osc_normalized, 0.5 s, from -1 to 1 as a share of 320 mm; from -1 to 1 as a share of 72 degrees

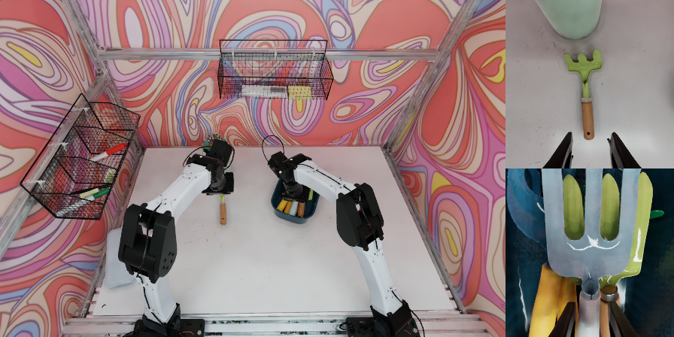R 430 -105 52, 20 -25 -95, -33 -93 17, 31. L 412 173 143, 39 -3 -92, 0 -100 3, 36. Camera -123 67 899, 64 -1 -77, -1 -100 0

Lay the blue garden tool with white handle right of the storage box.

[0.002, 0.000, -0.001, 0.001, -0.002, 0.000, 0.36, 0.000, 0.000, 0.000, 0.000, 0.000, 0.000, 0.24]
